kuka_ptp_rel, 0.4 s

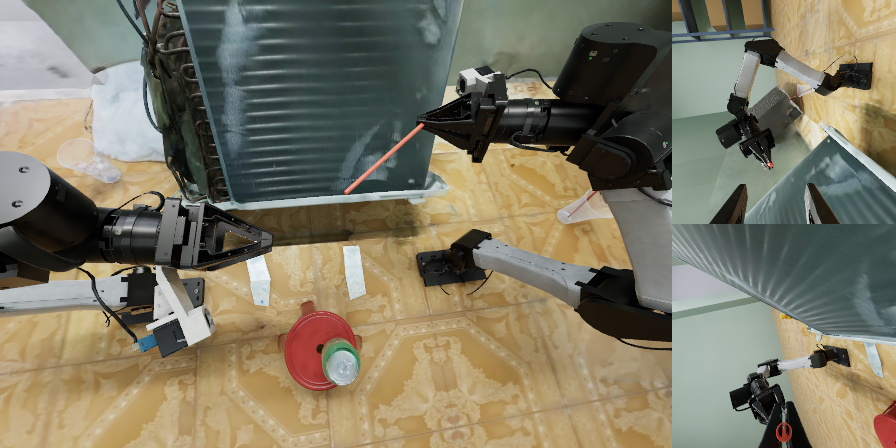R joints 27 51 75 -46 -40 83, 165 -181 404, 33 90 -29, -24 -22 -95, 5. L joints -84 54 68 -25 12 98, 1 64 403, -10 -98 -20, 12 18 -98, 41. Camera -82 7 696, 32 -11 -94, -12 -99 7

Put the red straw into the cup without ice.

R: PTP_REL {A1 -18.33, A2 -2.30, A3 3.48, A4 -7.14, A5 -4.46, A6 -4.00}
R: GRIP(0.0)
L: PTP_REL {A1 0.02, A2 -0.07, A3 -0.23, A4 -0.07, A5 -0.03, A6 0.10}
L: GRIP(42.0)
